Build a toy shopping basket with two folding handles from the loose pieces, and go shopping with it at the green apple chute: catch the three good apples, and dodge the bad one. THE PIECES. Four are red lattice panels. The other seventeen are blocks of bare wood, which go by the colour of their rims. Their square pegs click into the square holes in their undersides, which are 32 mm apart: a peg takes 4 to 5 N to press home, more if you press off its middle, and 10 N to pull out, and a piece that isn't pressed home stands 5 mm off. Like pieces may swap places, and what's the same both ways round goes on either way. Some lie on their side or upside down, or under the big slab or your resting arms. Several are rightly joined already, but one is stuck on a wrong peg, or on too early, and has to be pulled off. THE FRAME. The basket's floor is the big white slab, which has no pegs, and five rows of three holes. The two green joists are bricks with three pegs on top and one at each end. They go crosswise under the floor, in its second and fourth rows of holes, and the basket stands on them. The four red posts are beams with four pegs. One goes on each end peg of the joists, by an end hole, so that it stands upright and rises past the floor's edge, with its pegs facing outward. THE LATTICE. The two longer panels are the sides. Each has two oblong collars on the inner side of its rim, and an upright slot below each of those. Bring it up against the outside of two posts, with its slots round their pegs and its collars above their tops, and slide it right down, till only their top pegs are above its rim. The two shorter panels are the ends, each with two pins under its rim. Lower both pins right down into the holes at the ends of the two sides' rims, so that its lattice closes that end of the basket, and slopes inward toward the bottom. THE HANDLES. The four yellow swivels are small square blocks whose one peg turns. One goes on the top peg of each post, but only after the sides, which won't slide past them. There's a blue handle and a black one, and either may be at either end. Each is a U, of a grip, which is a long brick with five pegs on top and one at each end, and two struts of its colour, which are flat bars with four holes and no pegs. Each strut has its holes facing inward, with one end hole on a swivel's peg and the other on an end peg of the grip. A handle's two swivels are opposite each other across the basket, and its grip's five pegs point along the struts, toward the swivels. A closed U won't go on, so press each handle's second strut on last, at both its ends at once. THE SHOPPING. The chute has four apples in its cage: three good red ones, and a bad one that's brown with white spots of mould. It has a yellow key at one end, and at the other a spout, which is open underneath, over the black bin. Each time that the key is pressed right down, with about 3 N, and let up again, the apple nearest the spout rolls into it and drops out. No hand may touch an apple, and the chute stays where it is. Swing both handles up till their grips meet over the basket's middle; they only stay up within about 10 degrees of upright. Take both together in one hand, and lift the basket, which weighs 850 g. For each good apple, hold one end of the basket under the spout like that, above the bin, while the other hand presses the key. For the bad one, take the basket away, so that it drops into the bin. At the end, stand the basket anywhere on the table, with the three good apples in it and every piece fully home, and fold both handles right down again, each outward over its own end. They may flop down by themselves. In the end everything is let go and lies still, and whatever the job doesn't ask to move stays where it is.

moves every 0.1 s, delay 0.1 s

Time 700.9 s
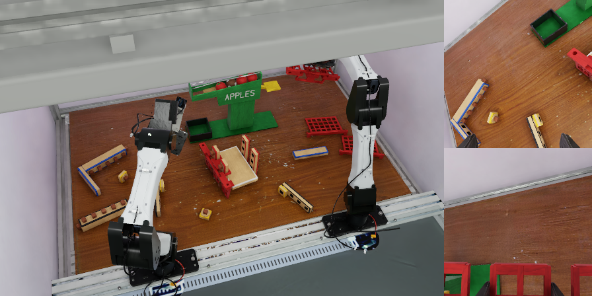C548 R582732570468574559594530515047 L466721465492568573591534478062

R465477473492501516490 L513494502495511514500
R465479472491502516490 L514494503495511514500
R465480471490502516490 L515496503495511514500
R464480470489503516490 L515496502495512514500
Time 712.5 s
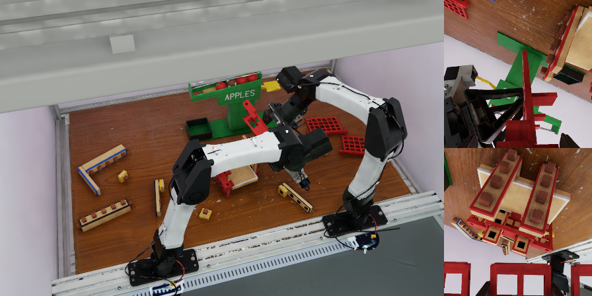C548 R539742484440579488552527419047 L547733462493562578419542460053

R500503499 L500501500500500500460
R500503499 L500500500500500500476
R500502499 L500500500500500500479
R501502499 L500500499500500500479
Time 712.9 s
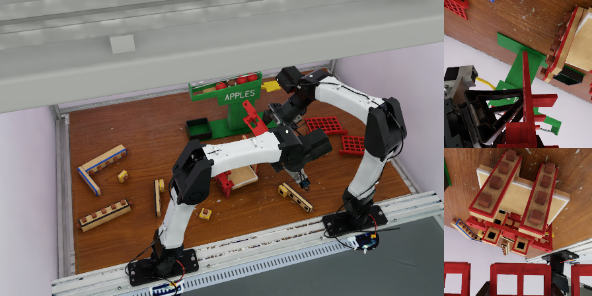C548 R539742484440579487552527419047 L547733462493562578419542460021

R501502499 L500500499500500500479
hold
R500502499
R500502499
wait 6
R501500499500500500520
R501500499500500500520
R501500499500500500518
hold
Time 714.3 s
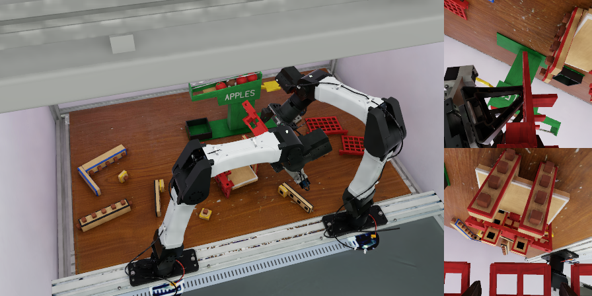C548 R538743484440579487552526419065 L547733462493562578419542459021

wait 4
R504495501
R507491502
R512484503
R515477503
R518472504 L499498501
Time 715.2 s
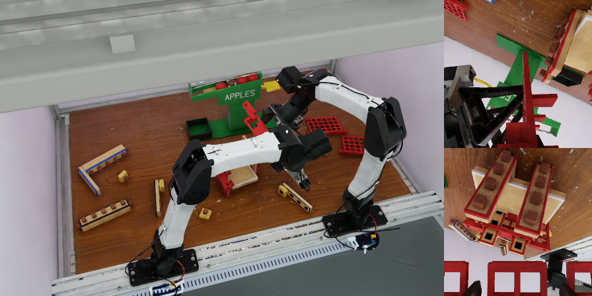C548 R540742484441580486552524418065 L547734462494563577419542459021

R517470504502498502500 L500498501
R512477502502498502500 L500498501
R507483501502498502500 L500498501
R504489499502498502500 L500498501
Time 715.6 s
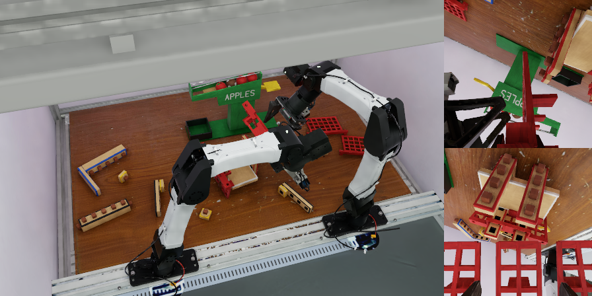C548 R544736485442580486552523418065 L547734462493563577419542459021

R502490501503498502500 L500498501
R501489503504499502500 L500498501
R500489504504499503500 L500498501
R500489504504499503500 L500498501
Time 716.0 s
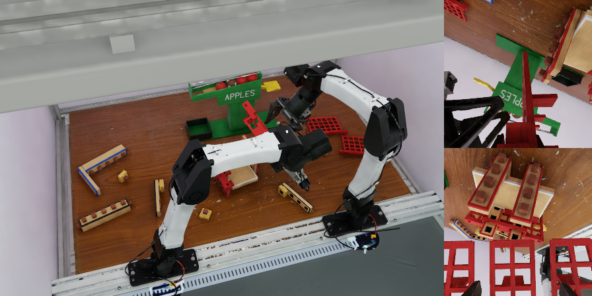C548 R545737484442580484553522418065 L547734462493563577419542459021

R500489505504499503500 L500498501
R500489505504499503500 L500498501
R500489505504499503500
R500489505504499503500
R500489505504499503500
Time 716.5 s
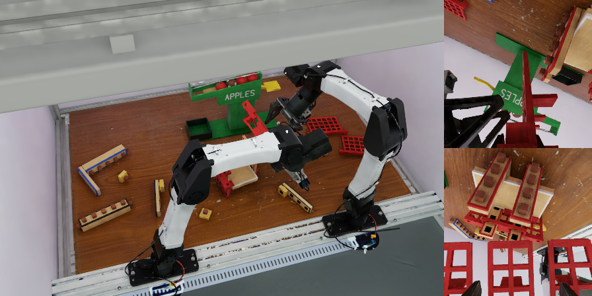C548 R545736484442580484553522418065 L547733462493563578419542459021

R500491504504500502500
R500493502503500502500
R500493502503500502500
R500493502503500502500
R500493502503500502500
R500493502503500502500
R500494503
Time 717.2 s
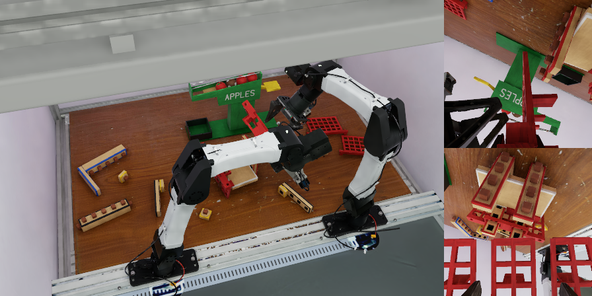C548 R545735485442580485553524419065 L547733462493562578419542459021

R500495503
R499497503
R499497503
R499497503
R499497503
R499497502
R503495506504499502500 L499492500501500499490
R507494509507498503500 L499484500501499497490
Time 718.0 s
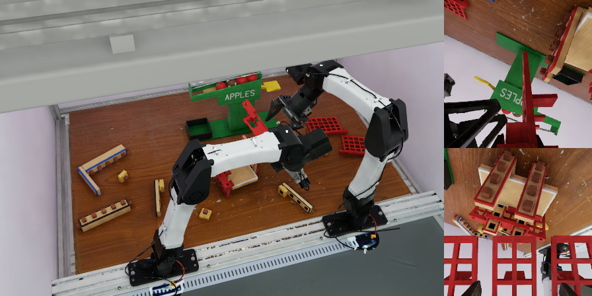C548 R545734485441580486553525419065 L547733462493562578419542459021

R514491514512496504500 L496471501502498494490
R518489517516494506500 L494461501502498492490
R514492512513495504500 L493471500501498494490
R516493512514494504500 L494470505499497493490
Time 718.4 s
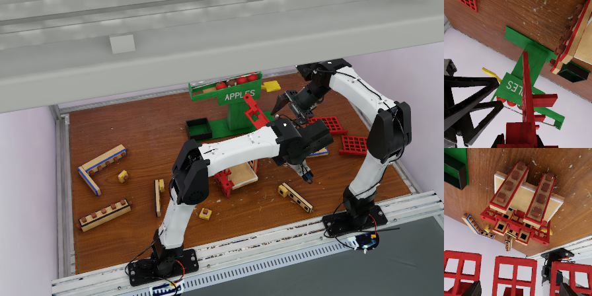C548 R550731489438578494552536423065 L548724463497561579422548460021

R518495513516492503500 L495470512497495493490
R517498512514493503500 L497476513496496494490
R519499511515493502500 L506509517491497500490
R518499509515493502500 L514541518485499508490
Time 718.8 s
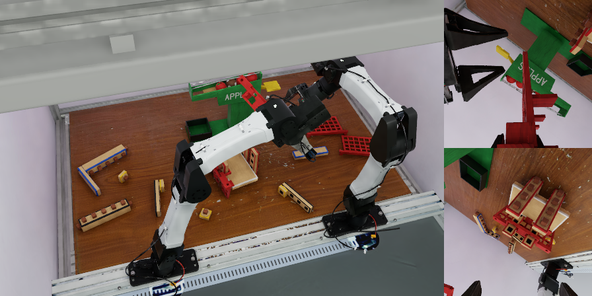C548 R556728494435576503554549431065 L546708467500558582430558459021

R518498510515493501500 L519553520483500509490
R518497510517493501500 L518557518483502510490
R518498510517492500500 L513555514483503510490
R518499509517493500500 L512550511484503508490
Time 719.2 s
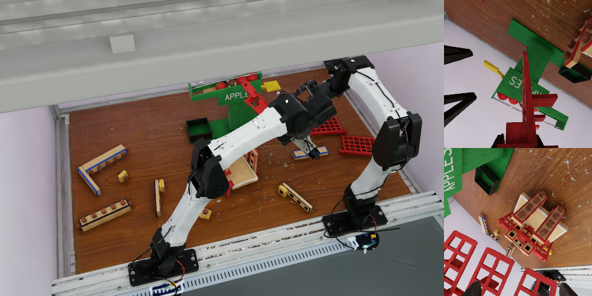C548 R563725497434574513556559442065 L550720474493567574426547451021

R519498509517493499500 L512553511484504509490
R519498508517493498500 L509558509483504510490
R518498508517493498500 L508558508483504510490
R519498508518493497500 L505559506482505511490
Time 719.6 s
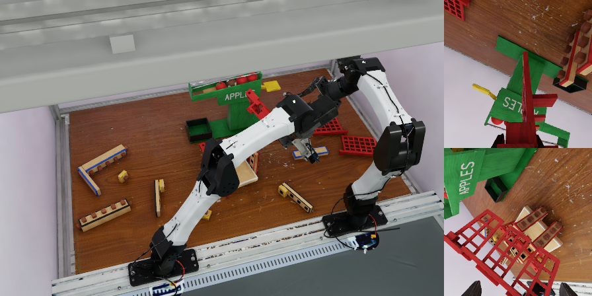C548 R570723499434572523558567455065 L552731478489574567422535448021

R520498508519493496500 L503559503482506512490
R517499507517493496500 L500553500483506511490
R519498507519493495500 L498548496483507510490
R522497507521493494500 L496544493482508510490
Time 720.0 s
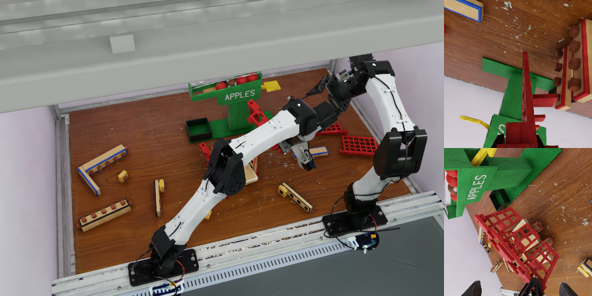C548 R577721501436570533562572469065 L553744481484580558417521448021

R526496507523493492500 L494539491483508511490
R527495506524492490500 L493536489484507511490
R526495505524492488500 L493531488485506510490
R525497505523492487500 L493526487487506508490
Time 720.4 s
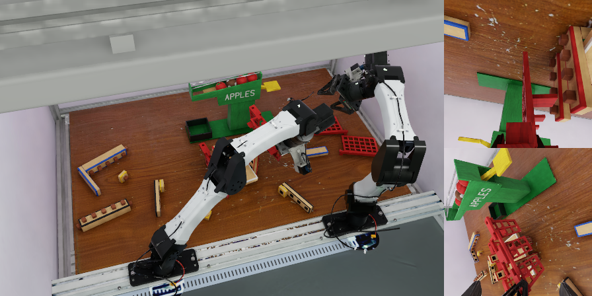C548 R587718502441566546569571487065 L552749480482583552413511452021

R525497504522492486500 L494523489489504506490
R525497504522493485500 L495521491490502505490
R524497503522493484500 L498514494493501502490
R523497502521493483500 L498512495494501502490
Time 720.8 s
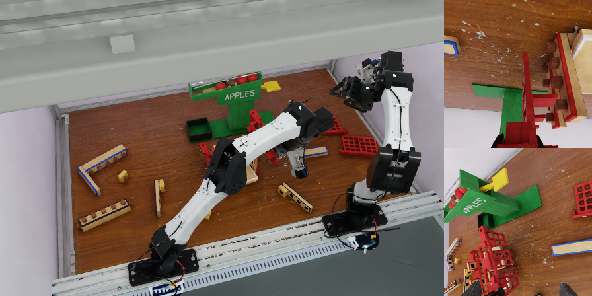C548 R596715501448563558579562503065 L551751478480585548411505455021

R523497501521493482500 L498513495494500502490
R523497501520493482500 L498514495494500502490
R523498500518494481500 L498514495494500502490
R522498500517494480500 L498514495494500502490
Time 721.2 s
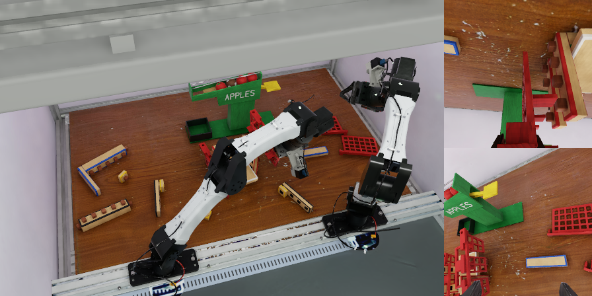C548 R604713500458559569588545516065 L551751478480585548411504455021

R514500502513495485500 L498513495494500502490
R512500502511495486500 L498514495494500502490
R512501502510495487500 L498514495494500502490
R514500502510497487500 L498514495494500502490
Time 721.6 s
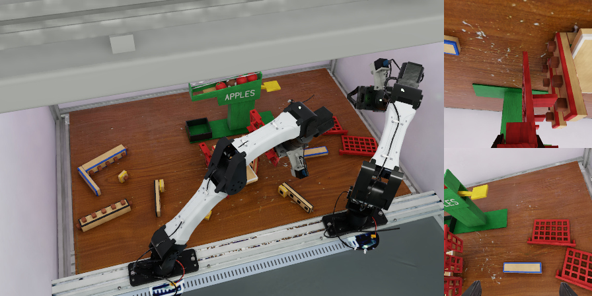C548 R609711498465556575593527523065 L551751478480585548411504455021

R512501502508497488500 L498514495494500502490
R509501502507497489500 L498514495494500502490
R509501503507497490500 L498513496494500502490
R508503503505498492500 L498512497495500502490
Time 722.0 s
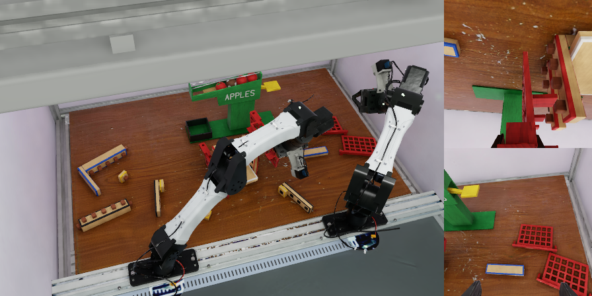C548 R612710496471553580596513526065 L550752478480586547411504455021

R509504503504498493500 L498510498497500502490
R509503503505498492500 L499506498
R507503504504498494500 L500504498
R503503504503498497500 L500504499
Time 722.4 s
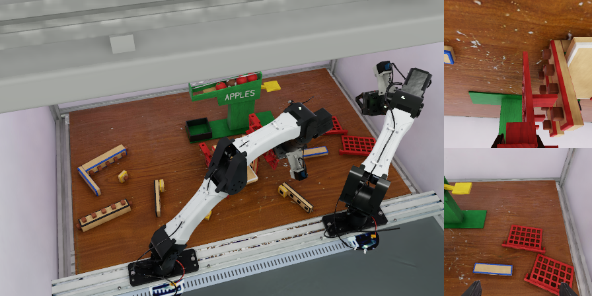C548 R615710495476552582596504526065 L550754477479587545411501455021

R501503506 L500503499
R501503506 L500503499
R502503505 L500503499
R501504505 L500503499
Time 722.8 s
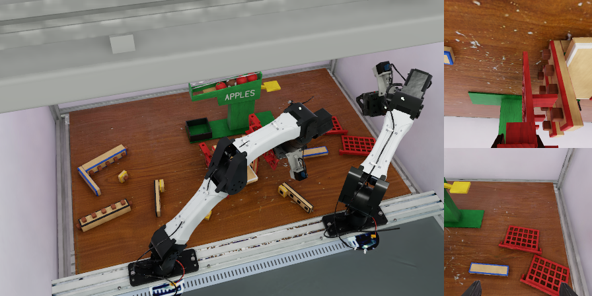C548 R615709495476551583596501527065 L550754477479587545411501455021

R501504505 L500503499
R501504505 L500503499
R501504505 L500503499
R501504505 L500503499
R501503505 L501502499
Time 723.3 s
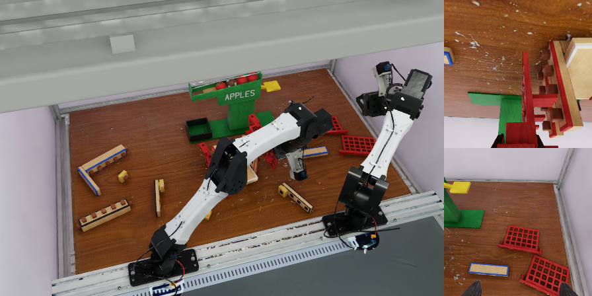C548 R615710495476551583596501527065 L550754477478587544411501455021

R501501504
R501500503
R501501502
R501501502
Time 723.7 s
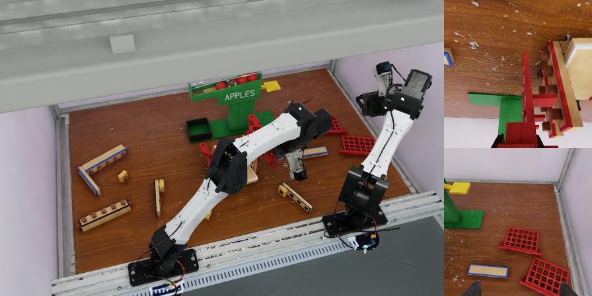C548 R615710496476550583596501528065 L550754477478587544411501455021

R501501502
R501502502
R501501501
hold
R501502501
R501501501
R501502501
R501502501
R501502501
R501502501
R501502501 L496501499
L492501497
L491499496
L492487497501500497490
L494477499503500494490
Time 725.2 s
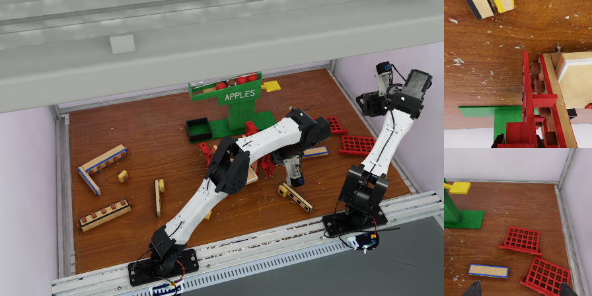C548 R616710496475551583596501528065 L548761476474587541411494455021

L493478498503499494490
L491481498502499496490
L491483499502499496490
L492484499502500496490
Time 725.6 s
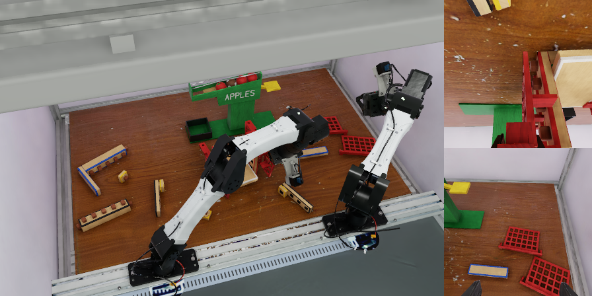C548 R616710496475551583596501528065 L547759475475588541411496455021

L492483499502499497490
L492483499502499497490
L492484499
L492484499
